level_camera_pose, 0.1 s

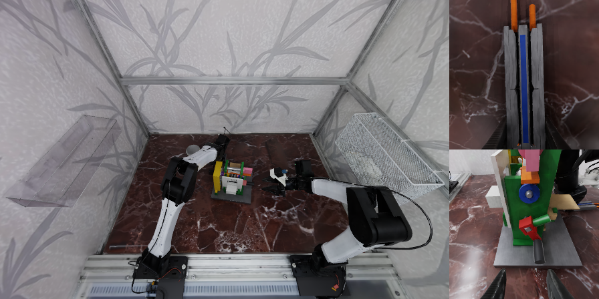R 191 690 359, -93 34 15, 16 0 99, 44. L -48 783 558, -7 90 42, 99 11 -6, 36. Camera 800, 0 77 64, 100 0 0
R548672340407534515516500599044 L488696390493590542599511494036

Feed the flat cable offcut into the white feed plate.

L489692391495590544599508493025
